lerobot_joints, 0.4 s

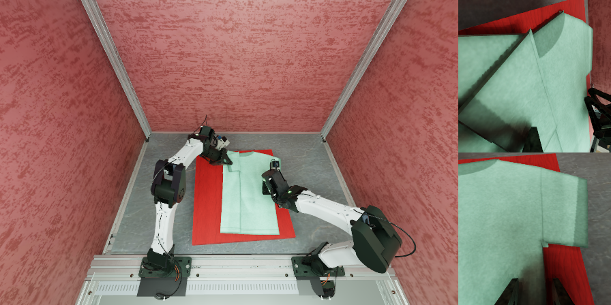R joints 38 82 46 -14 27 29, 332 -143 112, 74 -1 -68, -1 -100 0, 31. L joints -17 127 108 -53 48 -8, 433 46 119, -2 -76 -65, -27 -62 74, 0. Camera -118 62 887, 63 -1 -78, -1 -100 1
{"right_j1.pos": 38.3, "right_j2.pos": 81.5, "right_j3.pos": 45.9, "right_j4.pos": -13.8, "right_j5.pos": 27.3, "right_j6.pos": 29.4, "right_grip.pos": 33, "left_j1.pos": -16.6, "left_j2.pos": 127.5, "left_j3.pos": 108.4, "left_j4.pos": -53.2, "left_j5.pos": 47.5, "left_j6.pos": -8.0, "left_grip.pos": 0}

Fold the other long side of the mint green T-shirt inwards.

{"right_j1.pos": 38.5, "right_j2.pos": 81.3, "right_j3.pos": 45.6, "right_j4.pos": -13.9, "right_j5.pos": 27.7, "right_j6.pos": 29.3, "right_grip.pos": 0, "left_j1.pos": -16.6, "left_j2.pos": 127.5, "left_j3.pos": 108.4, "left_j4.pos": -53.2, "left_j5.pos": 47.5, "left_j6.pos": -8.2, "left_grip.pos": 0}
